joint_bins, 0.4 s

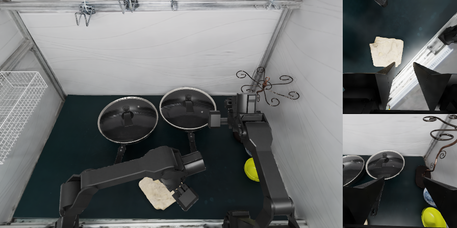R joints 1 70 74 -43 1 0, 357 -303 296, 77 -1 -63, 0 -100 1, 86. L joints -75 114 113 -81 -4 -24, 120 -85 186, 11 -12 -99, -77 -64 0, 40. Camera -136 -66 890, 65 -2 -76, -2 -100 0

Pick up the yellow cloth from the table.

128 128 128 128 128 128 255 128 126 105 149 128 132 119
